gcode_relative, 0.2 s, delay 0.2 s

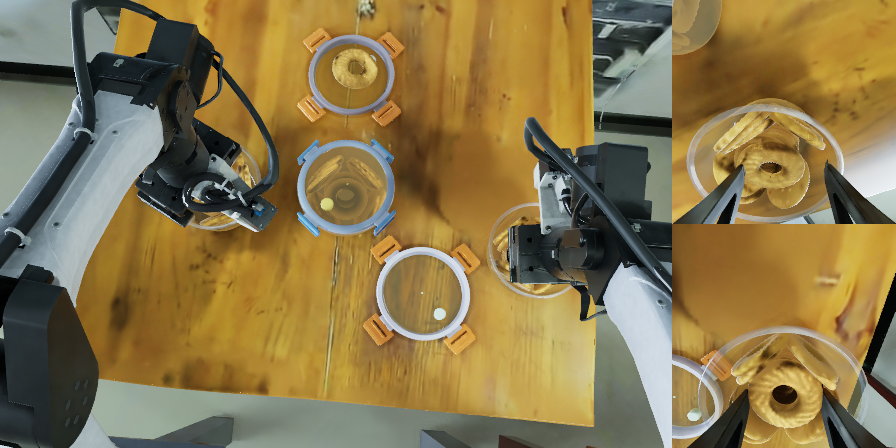R 306 -238 54, 19 1 -98, 11 -99 1, 57. L 355 173 62, -6 -5 -100, -87 49 3, 67. Camera 155 2 782, 23 1 -97, 7 -100 1

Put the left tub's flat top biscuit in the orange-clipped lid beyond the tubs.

T1 G91 G1 X0.0 Y0.0 Z0.0 A0.0 B0.0 C0.0 S54.0
T2 G91 G1 X0.0 Y0.0 Z0.0 A0.0 B0.0 C0.0 S67.4
